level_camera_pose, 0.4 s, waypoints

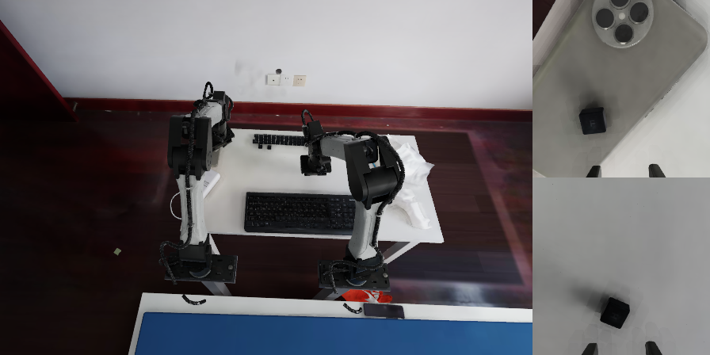R 175 917 553, 0 98 19, 100 -1 3, 29. L -174 905 658, -11 98 13, 82 1 57, 29. Camera 952, 1 87 50, 100 -1 0
R544729388500598519600499503029 L456726415489598513582501557029

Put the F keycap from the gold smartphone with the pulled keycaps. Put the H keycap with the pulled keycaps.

R543726389499597524600500503029 L452723415484597517576501566030
